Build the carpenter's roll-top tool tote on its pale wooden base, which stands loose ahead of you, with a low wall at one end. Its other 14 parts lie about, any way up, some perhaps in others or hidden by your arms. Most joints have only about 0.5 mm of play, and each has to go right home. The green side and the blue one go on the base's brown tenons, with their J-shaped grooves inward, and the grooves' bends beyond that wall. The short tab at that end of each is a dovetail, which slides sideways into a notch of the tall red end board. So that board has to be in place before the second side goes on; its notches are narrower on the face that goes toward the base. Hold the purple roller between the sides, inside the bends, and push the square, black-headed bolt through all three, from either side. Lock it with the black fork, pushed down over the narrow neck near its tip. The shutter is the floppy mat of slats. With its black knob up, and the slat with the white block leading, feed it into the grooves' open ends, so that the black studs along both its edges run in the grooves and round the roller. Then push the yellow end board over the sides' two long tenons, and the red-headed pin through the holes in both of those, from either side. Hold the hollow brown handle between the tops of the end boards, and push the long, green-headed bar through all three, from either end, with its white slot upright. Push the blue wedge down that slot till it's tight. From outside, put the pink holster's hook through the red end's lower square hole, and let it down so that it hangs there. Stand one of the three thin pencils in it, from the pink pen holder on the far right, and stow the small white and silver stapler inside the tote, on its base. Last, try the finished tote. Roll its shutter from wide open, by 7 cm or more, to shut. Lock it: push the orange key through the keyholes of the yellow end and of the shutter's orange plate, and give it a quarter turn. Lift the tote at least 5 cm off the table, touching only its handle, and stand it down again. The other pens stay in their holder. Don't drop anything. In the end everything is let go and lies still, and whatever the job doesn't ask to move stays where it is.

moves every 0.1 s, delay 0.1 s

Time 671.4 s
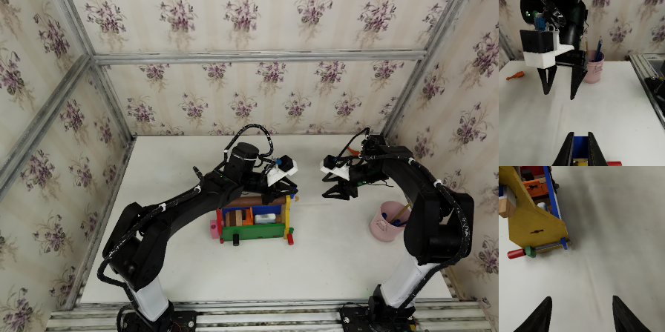C550 R564678383429569513519500598058 L537657367594534508508502400014

L501529500494498505490
L501531500494498505490
L500530500493498506490
L500528501493498506490
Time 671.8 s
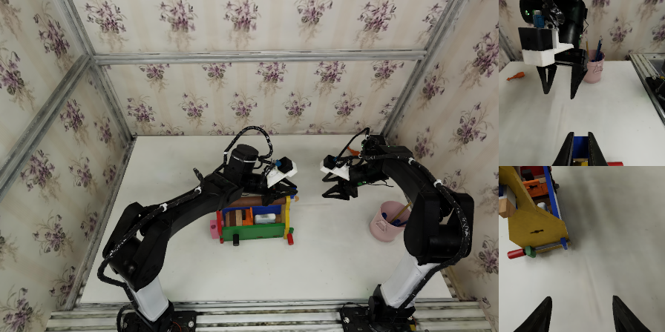C550 R564678383429569513519500598058 L537658367594534508508503400014

L500527501493498506490
L499527501493498506490
L499527501493498506490
L500527500493498506490
L500526500493498506490
L500522499494499505490
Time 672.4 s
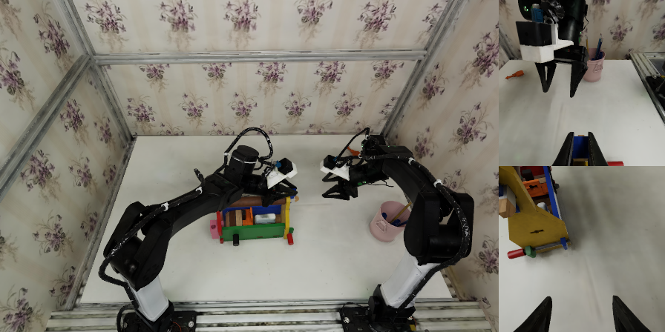C550 R564678383429569513519500598058 L537660368593535508508502400014

L499515499495499504490
L499515499495499504490
L499515499495499504490
L499515499495499504490
L499514499495499504490
L499514499495499504490
L499513499496499503490
L499513500496499503490
L499513500496499503490
L498513500496499503490
L499513500496499503490
L499513500496499503490
L499513499496499503490
L499513500496499503490
L499513500496499503490
L498513500496499503490
L499510500497499503490
L499507500498499502490
L500503500499499501490
L500500501500499500490
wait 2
R504499498500503500467 L499501501500499500531
R508498497500507500467 L499501500500499500531
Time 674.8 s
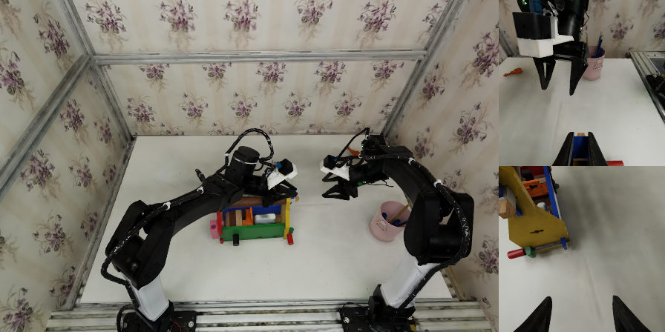C550 R564678383429569513519500598051 L537662368593536508508500400017

R516495495500514500482 L500498500501500500523
R523492492500520499500 L503481501505502495500
R526487494502524499500 L494479500505501496500
R526486496502526499500 L486476500505501496500
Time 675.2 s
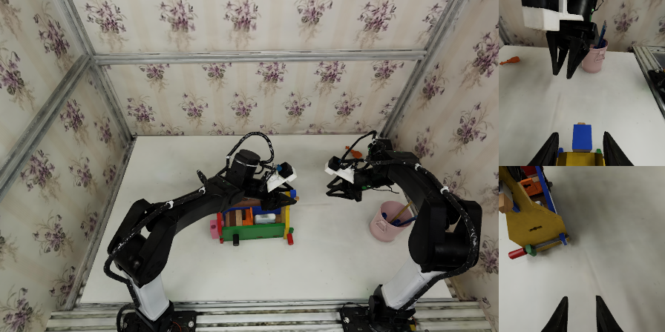C550 R568677380431570520531503595026 L536666368591540508510497401044

R526488498502527499500 L480474497505502496500
R526489499501527499500 L475471496505502496500
R526490499501528499500 L474467496506503495500
R526489500501528499500 L475465497508503495500
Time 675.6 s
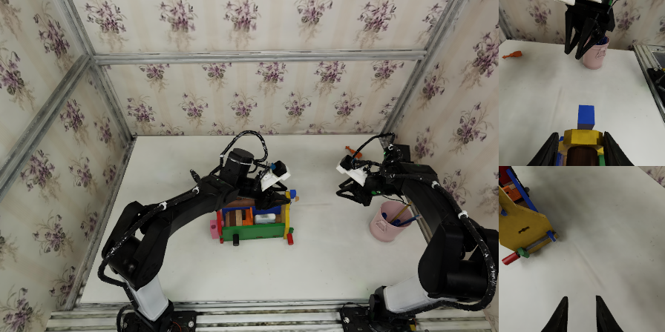C550 R575673378439570537553502584026 L531666368591542509512494401044

R525490499501528499500 L469463501508502497500
R525490500501528499500 L465462502508502498500
R520493501501522499500 L472464500508502498500
R518494502501520499500 L472460501510502497500
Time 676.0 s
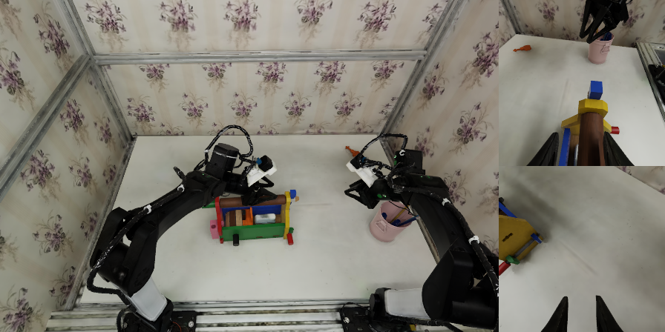C550 R581670376451571551573501569026 L520663371589544512517494402044

R518495502501519499500 L470459500510502498500
R519495501502520498500 L462457504510501499500
R516494501503515498500 L473460502510502498500
R516493502503516498500 L473464499510503498500
